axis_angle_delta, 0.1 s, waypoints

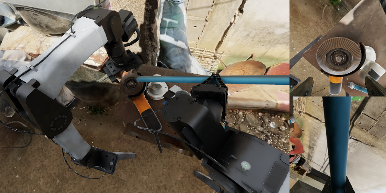R 298 -72 296, 96 -18 -23, 28 36 89, 20. L 347 225 161, -1 0 -100, 74 -67 -1, 87. Camera 94 23 615, 35 21 -91, 25 -96 -13

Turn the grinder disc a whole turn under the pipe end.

right position: -0.8 3.6 0.1; rotation: -0.95 -0.22 0.21 15.0; gripper: 0.0
left position: 0.0 0.1 0.0; rotation: -0.01 0.57 -0.82 0.4; gripper: 8.6
